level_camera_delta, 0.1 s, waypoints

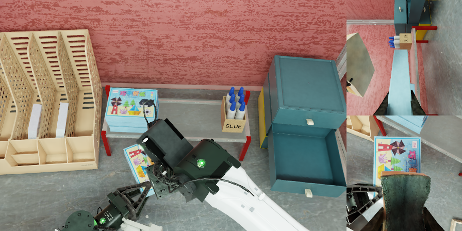R 4 677 320, -17 90 41, 90 -3 44, 48. L -48 751 318, 71 0 70, 0 100 1, 25. Camera 925, 2 82 58, 100 -2 0

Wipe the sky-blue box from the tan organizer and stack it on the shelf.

R503496504503503500494 L499498499500500499475
